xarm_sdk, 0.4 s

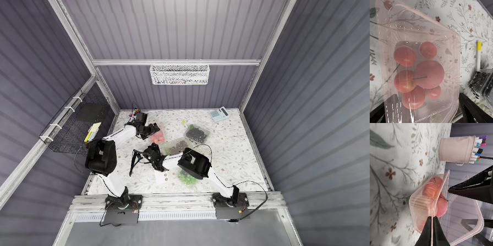R 352 177 60, 90 27 -34, 32 11 94, 4. L 428 179 100, 44 -30 -85, 28 -85 45, 90. Camera -129 -41 889, 63 -1 -78, -2 -100 0
right.set_servo_cartesian([351.8, 176.6, 60.2, 109.6, 1.0, 107.2])
right.set_gripper_position(39)
left.set_servo_cartesian([427.7, 178.9, 100.1, 152.2, -17.0, 27.3])
left.set_gripper_position(826)

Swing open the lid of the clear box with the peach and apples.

right.set_servo_cartesian([351.7, 176.4, 59.8, 109.7, 1.1, 107.2])
right.set_gripper_position(0)
left.set_servo_cartesian([432.2, 176.1, 118.4, 152.2, -17.0, 27.2])
left.set_gripper_position(832)
